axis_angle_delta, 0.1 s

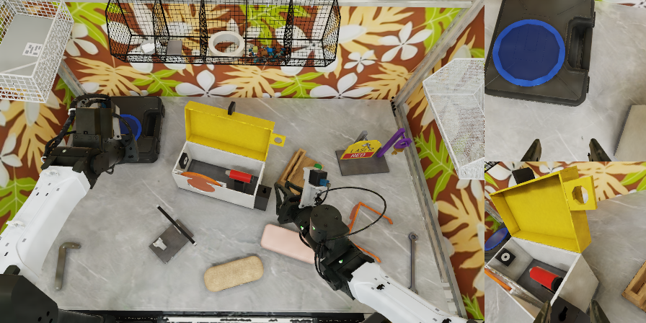R 338 -110 167, 86 42 -30, 27 -86 -44, 33. L 442 299 179, 61 7 -79, 15 -99 3, 38. Camera 66 -2 834, 46 -1 -89, 1 -100 1

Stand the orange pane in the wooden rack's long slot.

right position: -0.3 4.6 1.5; rotation: -0.39 -0.15 0.91 17.1; gripper: 2.7
left position: 0.3 0.5 -0.2; rotation: 0.74 -0.48 0.48 2.1; gripper: 3.8
